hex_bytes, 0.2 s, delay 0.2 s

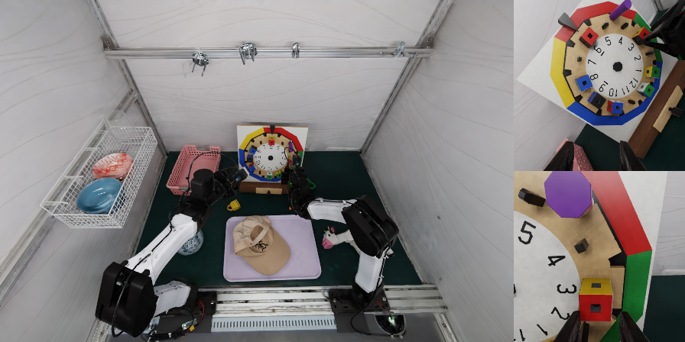R 157 687 610, 4 9 99, 100 -1 -4, 35. L -75 607 497, 52 24 82, 55 65 -53, 35. Camera 881, 0 77 64, 100 0 0

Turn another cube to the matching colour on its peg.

7F18058257F38008039D08008008008008008009D6
